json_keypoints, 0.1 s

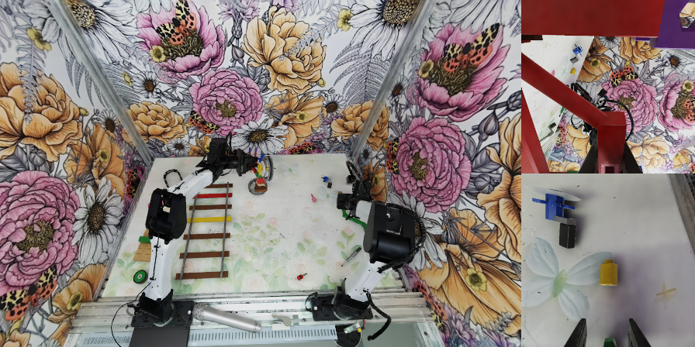R 426 -423 42, 65 -7 -76, -12 -99 -1, 34. L 517 -30 215, 21 -95 -22, 39 -12 91, 16. Camera -98 -26 885, 63 -1 -77, -3 -100 0
{"right": {"points": [347.6, -414.8, 132.6, 429.1, -396.2, 42.3, 422.7, -449.8, 41.7]}, "left": {"points": [491.8, 84.6, 241.9, 524.1, -31.9, 231.8, 510.0, -27.5, 199.1]}}

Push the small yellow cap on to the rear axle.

{"right": {"points": [353.7, -416.9, 135.6, 440.5, -399.7, 50.1, 434.5, -453.9, 50.5]}, "left": {"points": [492.5, 84.9, 243.2, 520.8, -31.0, 226.5, 513.0, -28.5, 208.3]}}
